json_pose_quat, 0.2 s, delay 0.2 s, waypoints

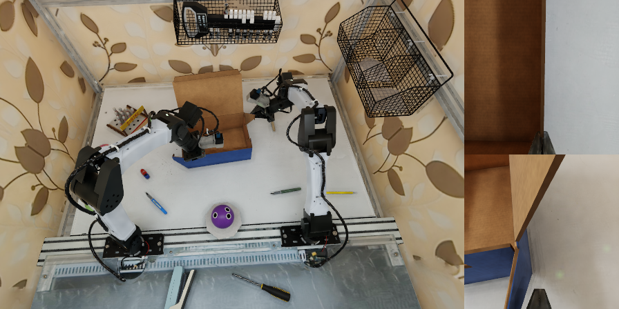R 487 -145 69, 4 81 -58, 100 -7 -4, 0. L 292 61 99, 5 -33 -94, -99 -10 -2, 2. Camera -141 -33 889, 48 -2 -88, -6 -100 -1
{"right": {"position": [0.487, -0.145, 0.069], "rotation": [0.325, -0.657, -0.598, -0.324], "gripper": 0.000}, "left": {"position": [0.292, 0.061, 0.099], "rotation": [0.104, 0.731, -0.662, 0.131], "gripper": 0.002}}

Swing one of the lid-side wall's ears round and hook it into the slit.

{"right": {"position": [0.467, -0.149, 0.089], "rotation": [0.304, -0.647, -0.609, -0.344], "gripper": 0.001}, "left": {"rotation": [0.102, 0.731, -0.661, 0.135], "gripper": 0.000}}
